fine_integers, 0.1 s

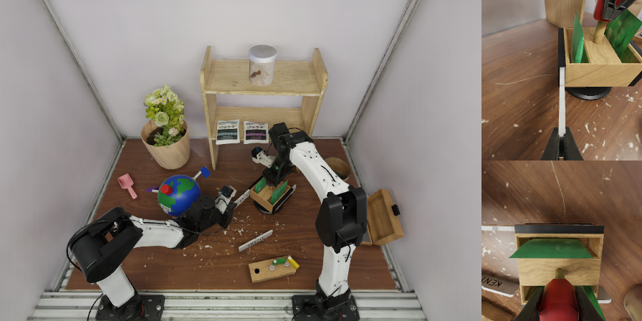R 388 -158 150, 14 17 -98, 73 -68 -1, 30. L 321 -13 84, 64 -63 -44, -70 -72 1, 6. Camera -125 -42 883, 64 0 -77, 0 -100 0
38778,-15760,14991,-27745,-12129,-3024,3000,32116,-1307,8357,21987,-8802,13634,584

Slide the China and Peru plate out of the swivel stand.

37540,-16404,12342,-27921,-12105,-1449,1422,29468,1321,8126,22214,-8880,13612,0
